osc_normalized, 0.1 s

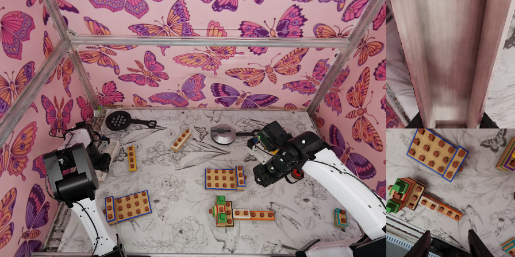R 234 -171 207, 18 9 -98, 50 -87 1, 48. L 356 454 28, 0 0 -100, -14 -99 0, 52. Camera -116 71 879, 64 -1 -77, 0 -100 1

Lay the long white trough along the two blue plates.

[0.000, 0.000, 0.000, 0.000, 0.000, 0.000, -0.04, -0.006, -0.017, 0.064, -0.001, -0.004, -0.021, 0.22]
